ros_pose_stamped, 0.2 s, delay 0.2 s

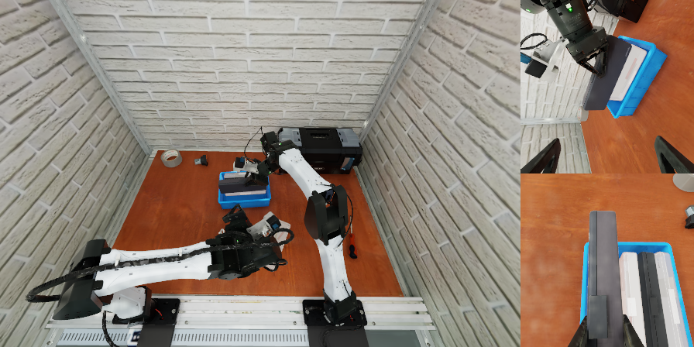R 420 -5 166, -3 69 -72, 99 9 4, 26. L 237 -8 221, 91 4 -41, -36 -42 -84, 87. Camera -48 -57 800, 63 0 -78, 0 -100 1
right_pose: {position: {x: 0.4197, y: -0.0047, z: 0.1664}, orientation: {x: -0.619, y: -0.692, z: -0.265, w: 0.260}}
right_gripper: {position: 0.0262}
left_pose: {position: {x: 0.2365, y: -0.0077, z: 0.2214}, orientation: {x: -0.711, y: 0.444, z: -0.450, w: 0.307}}
left_gripper: {position: 0.0866}

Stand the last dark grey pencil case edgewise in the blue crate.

right_pose: {position: {x: 0.4239, y: -0.0066, z: 0.1214}, orientation: {x: -0.617, y: -0.693, z: -0.267, w: 0.259}}
right_gripper: {position: 0.0000}
left_pose: {position: {x: 0.2154, y: -0.0293, z: 0.1932}, orientation: {x: -0.823, y: 0.398, z: -0.339, w: 0.222}}
left_gripper: {position: 0.0868}
